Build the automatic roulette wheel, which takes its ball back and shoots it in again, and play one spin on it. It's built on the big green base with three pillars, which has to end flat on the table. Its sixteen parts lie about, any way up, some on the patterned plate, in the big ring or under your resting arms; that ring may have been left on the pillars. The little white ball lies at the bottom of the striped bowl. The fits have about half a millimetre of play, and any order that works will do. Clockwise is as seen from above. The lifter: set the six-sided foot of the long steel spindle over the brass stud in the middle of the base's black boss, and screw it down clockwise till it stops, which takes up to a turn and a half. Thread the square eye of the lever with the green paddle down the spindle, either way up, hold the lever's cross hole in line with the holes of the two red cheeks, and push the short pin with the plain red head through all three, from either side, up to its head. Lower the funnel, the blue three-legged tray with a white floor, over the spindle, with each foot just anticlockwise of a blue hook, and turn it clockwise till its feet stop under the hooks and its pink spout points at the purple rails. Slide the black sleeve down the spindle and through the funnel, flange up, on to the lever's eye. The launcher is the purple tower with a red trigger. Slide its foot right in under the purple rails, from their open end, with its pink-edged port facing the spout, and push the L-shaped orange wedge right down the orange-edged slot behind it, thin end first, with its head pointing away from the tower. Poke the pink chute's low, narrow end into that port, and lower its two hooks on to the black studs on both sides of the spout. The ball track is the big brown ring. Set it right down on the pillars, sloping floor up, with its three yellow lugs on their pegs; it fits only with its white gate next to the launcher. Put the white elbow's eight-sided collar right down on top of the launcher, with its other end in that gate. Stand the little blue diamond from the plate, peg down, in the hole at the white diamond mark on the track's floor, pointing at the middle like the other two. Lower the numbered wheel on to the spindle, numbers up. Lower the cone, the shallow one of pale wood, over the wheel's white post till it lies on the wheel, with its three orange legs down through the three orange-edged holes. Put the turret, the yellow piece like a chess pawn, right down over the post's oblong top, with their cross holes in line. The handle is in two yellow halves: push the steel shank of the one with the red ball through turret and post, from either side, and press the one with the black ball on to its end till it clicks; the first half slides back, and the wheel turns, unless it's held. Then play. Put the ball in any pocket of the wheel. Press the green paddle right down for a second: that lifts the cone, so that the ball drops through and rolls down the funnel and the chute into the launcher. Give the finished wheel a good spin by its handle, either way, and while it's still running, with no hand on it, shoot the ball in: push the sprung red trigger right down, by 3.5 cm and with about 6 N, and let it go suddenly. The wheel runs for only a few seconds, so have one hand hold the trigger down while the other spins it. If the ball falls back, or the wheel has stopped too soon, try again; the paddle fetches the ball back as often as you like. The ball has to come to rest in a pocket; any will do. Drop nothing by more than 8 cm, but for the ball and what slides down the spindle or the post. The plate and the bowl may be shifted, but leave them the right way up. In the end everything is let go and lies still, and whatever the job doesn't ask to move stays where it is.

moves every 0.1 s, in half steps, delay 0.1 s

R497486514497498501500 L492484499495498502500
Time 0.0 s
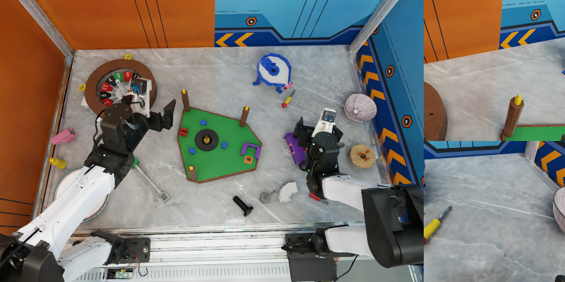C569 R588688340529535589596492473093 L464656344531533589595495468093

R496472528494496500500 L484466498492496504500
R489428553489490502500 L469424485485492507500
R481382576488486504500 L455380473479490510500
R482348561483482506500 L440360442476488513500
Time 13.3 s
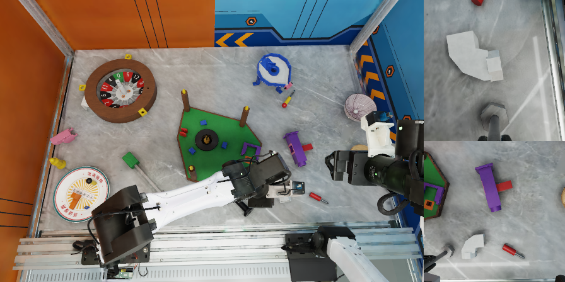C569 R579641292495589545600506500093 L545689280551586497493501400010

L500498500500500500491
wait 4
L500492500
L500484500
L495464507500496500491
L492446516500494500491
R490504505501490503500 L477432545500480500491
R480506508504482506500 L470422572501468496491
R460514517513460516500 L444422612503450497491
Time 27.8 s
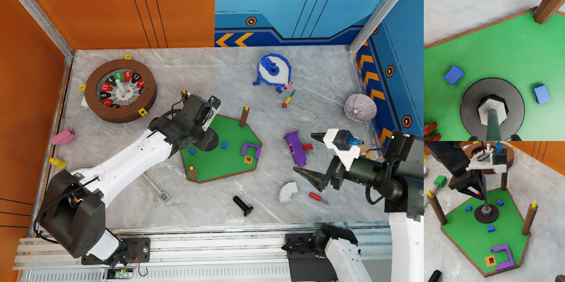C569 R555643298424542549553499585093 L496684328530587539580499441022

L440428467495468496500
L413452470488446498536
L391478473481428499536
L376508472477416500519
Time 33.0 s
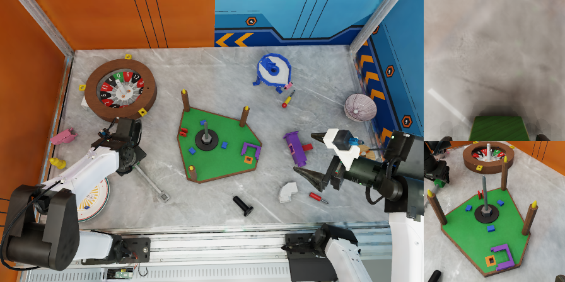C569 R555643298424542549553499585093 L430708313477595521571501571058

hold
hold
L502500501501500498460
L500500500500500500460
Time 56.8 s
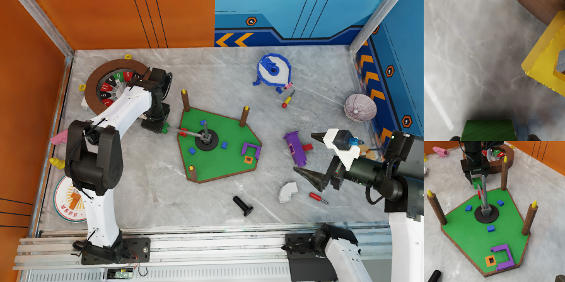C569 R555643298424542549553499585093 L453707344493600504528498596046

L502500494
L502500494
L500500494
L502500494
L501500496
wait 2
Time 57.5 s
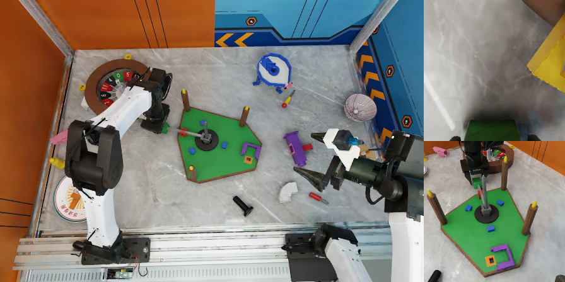C569 R555643298424542549553499585093 L453707343492600503528499596046

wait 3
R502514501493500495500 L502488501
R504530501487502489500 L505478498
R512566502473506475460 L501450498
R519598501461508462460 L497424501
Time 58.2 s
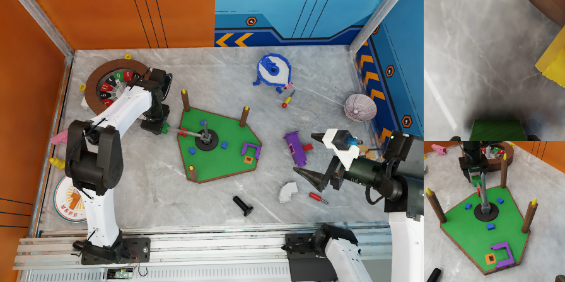C569 R555644298425545548554499584083 L453707342492600501528501596046

R530624494450508450466 L475396497510508497500
R540638485445510442486 L452376491517516495500
R551642470444508433493 L419358477525526496500
R559640460445504429500 L394354470533532497500
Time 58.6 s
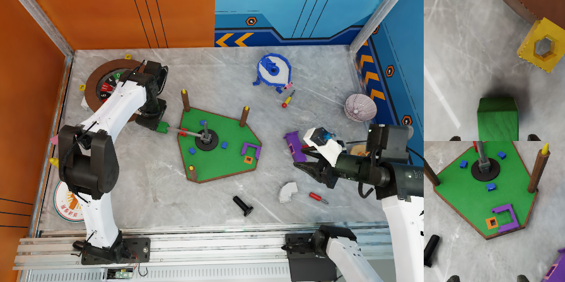C569 R557660299438569536555506583039 L450696342493600505533498594046

R570626449448500421500 L383366453535538504500
R579616441447498417500 L388378446536544507500
R591600437451492412500 L398390441538550514500
R601588434453488406500 L404396437540552519500
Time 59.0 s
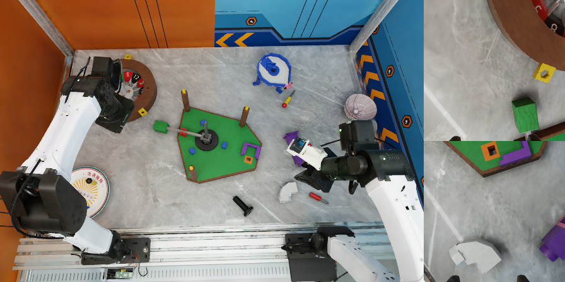C569 R564678293466593514555507583039 L431675333493598520546486588046

R598574440461486413500 L410406427544552527500
R594562447469486423500 L414410422545552534500
R579556459478492443500 L421420414544552544500
R560554469485496460500 L427426414542552554500
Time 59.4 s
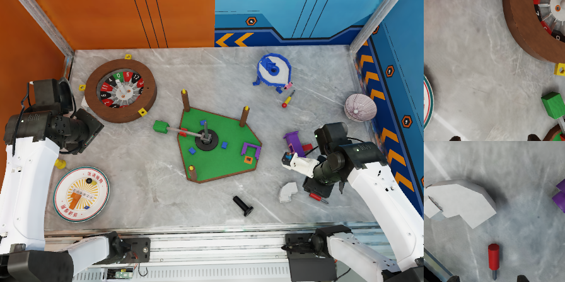C569 R575689287502600497550502587039 L415662317489592537565479573046

R541544481492498476500 L438440413538550561500
R528534489495498483500 L443448417535548568500
R520520492498498489500 L457458442529540560500
R516514491495498490500 L467464467524534551500
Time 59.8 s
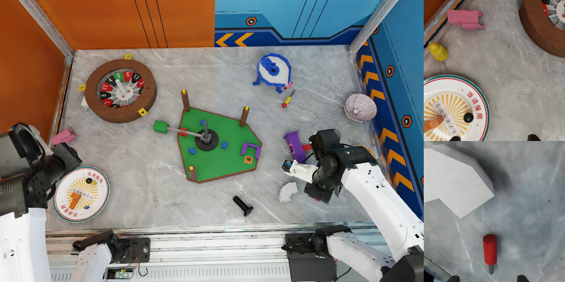C569 R580695285512599494549500587039 L405656297475581552582489557046

R515510488495498492500 L481468499519526537500
R514508486492498493500 L487474519515518523500
R514508484492498493500 L491474524515512516500
R513508481492498493500 L491472524519506513500
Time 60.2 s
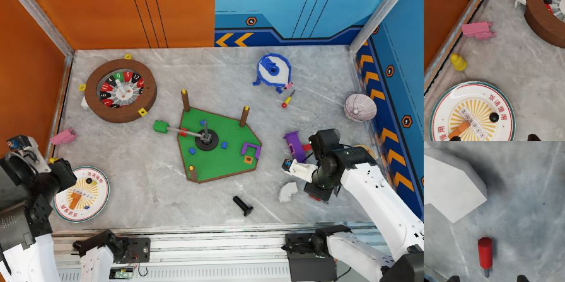C569 R580696285512599495549498587039 L403655292470576557588499547046

R511506483492498493500 L489472524517504511500
R509502488493498495500 L490472522518502509500
R505500491 L491474520518502509500
R503500492 L492478516515500505500
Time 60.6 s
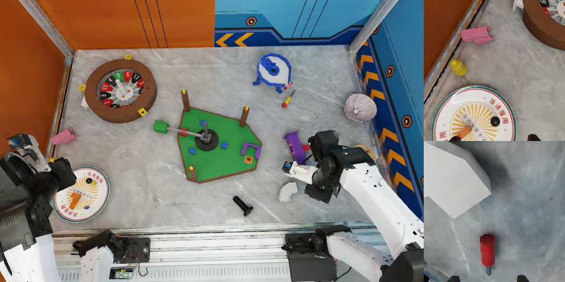C569 R581697284515599493548499588039 L403654293469574560589501545046

R501498496 L493484512511500504500
R499498496 L495490509506500502500
L498494506
hold
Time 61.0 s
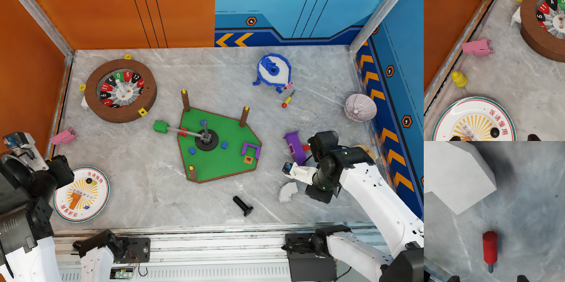C569 R582697283515598491548500588039 L402651295468570564589500545046

hold
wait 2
R502514501
R506528500502502501500
R507542498
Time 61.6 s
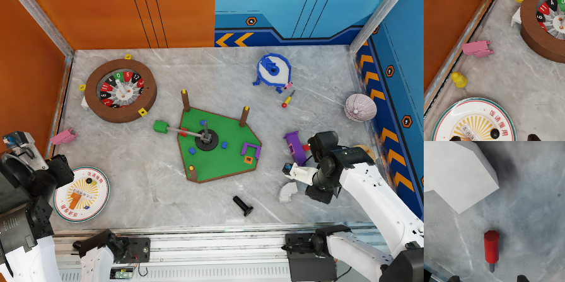C569 R582697282515598491548501588039 L402651295468570564589500545046

R505542504
R503538510
R502532513506502502500
R502528513506502502500
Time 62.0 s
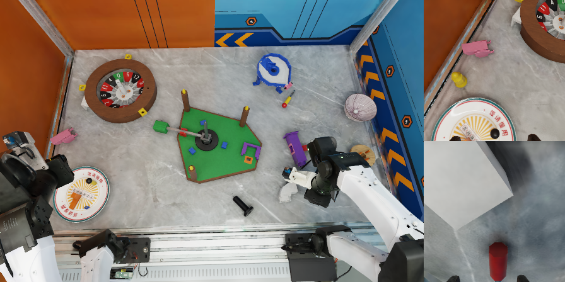C569 R583703281515598489549502587039 L402651295468570564589500545046

R502522513506502502500
R502520511
R501522509
R502524507
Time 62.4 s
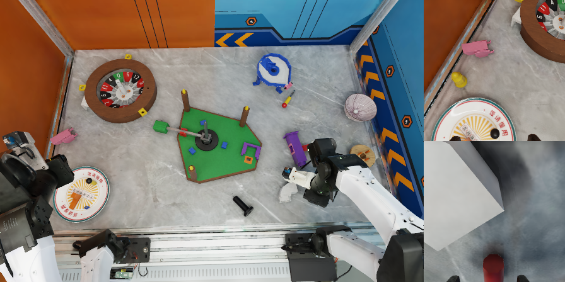C569 R583706281515598490550501587039 L402651295468570564589500545046

R500520506
R501512509
R499506508
R499506508
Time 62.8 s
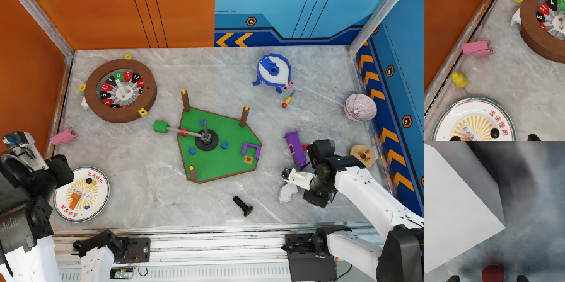C569 R584708281515598490550501587039 L402651295468570564589500545046

R500506506
R501506504
R501504503
hold
